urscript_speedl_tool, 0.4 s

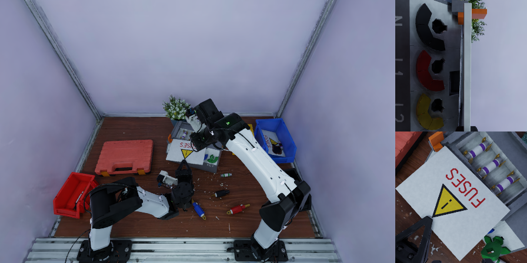R -3 586 446, -33 83 45, 81 0 58, 31. L -68 732 432, -6 2 100, -3 -100 2, 4. Camera 877, -1 77 64, 100 1 0

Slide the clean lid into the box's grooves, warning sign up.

speedl(in_tool([0.000, 0.000, 0.000, 0.00, 0.00, 0.00]), a=5) # right
rq_move(165) # right
speedl(in_tool([0.006, 0.007, -0.007, -0.01, 0.02, -0.03]), a=5) # left
rq_move(255) # left
